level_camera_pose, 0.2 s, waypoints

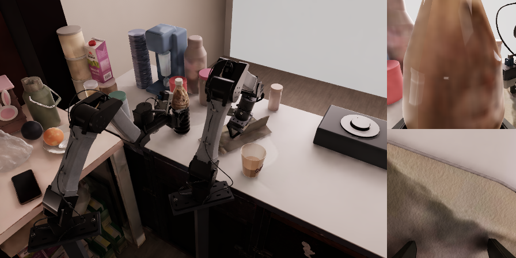R 160 820 980, -19 98 11, 51 0 86, 70. L -77 710 1006, 68 -2 73, 73 1 -68, 71. Camera 837, -2 63 77, 100 2 0
R540705495481598511551500586070 L481677502568498573573501432071

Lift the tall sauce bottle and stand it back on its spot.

R537708494477597507548505587070 L481677502568501573573501432061
